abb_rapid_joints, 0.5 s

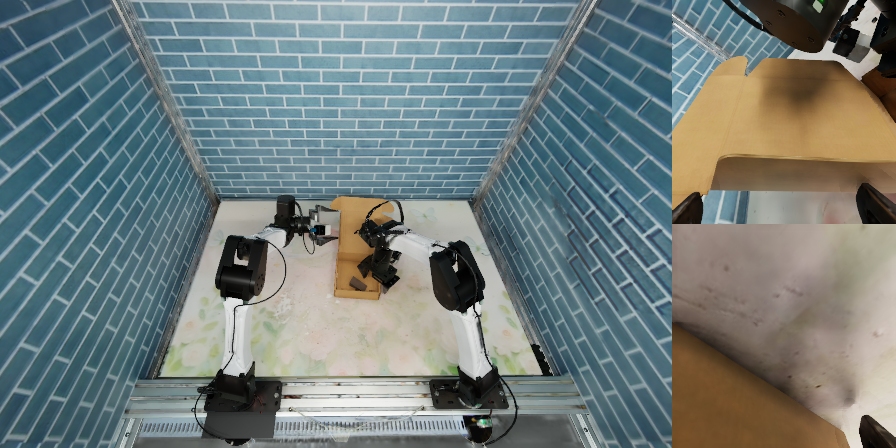R joints 31 128 98 -66 -7 75, 334 -85 20, -16 6 -99, -70 -71 7, 85. L joints -10 130 88 17 67 74, 498 56 142, 17 -97 -17, -69 1 -73, 92. Camera -121 66 888, 64 -1 -77, -1 -100 1
T_ROB_R: MoveAbsJ [30.8,127.5,97.9,-65.9,-7.0,74.8], vmax, fine, tool0;
T_ROB_R: g_MoveTo 85.2;
T_ROB_L: MoveAbsJ [-10.2,129.9,87.6,16.6,67.3,74.3], vmax, fine, tool0;
T_ROB_L: g_MoveTo 91.7;

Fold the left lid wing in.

T_ROB_R: MoveAbsJ [31.0,128.4,97.8,-66.6,-6.2,74.6], vmax, fine, tool0;
T_ROB_R: g_MoveTo 85.9;
T_ROB_L: MoveAbsJ [-10.3,126.9,87.6,16.4,66.3,74.4], vmax, fine, tool0;
T_ROB_L: g_MoveTo 92.2;
